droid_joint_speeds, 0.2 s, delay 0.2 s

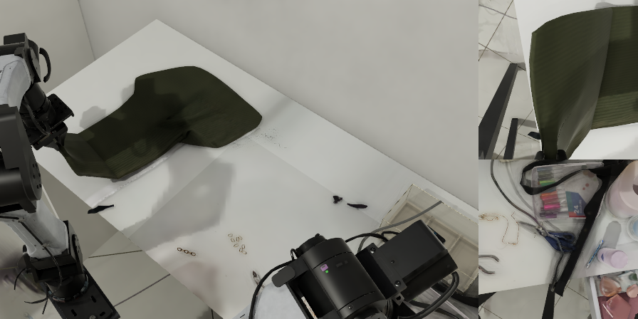R joints -12 77 97 -84 -6 -12, 272 -241 310, 45 1 -89, 2 -100 0, 95. L joints 63 80 63 -67 5 -32, 125 420 134, 12 6 -99, 99 8 12, 9. Camera -34 -338 985, 39 47 -80, 77 -64 0

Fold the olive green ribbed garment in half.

[0.00, 0.00, 0.00, 0.00, 0.00, 0.00, 0.00, -0.39, 0.36, 1.08, -0.38, 0.24, -0.37, 1.00]
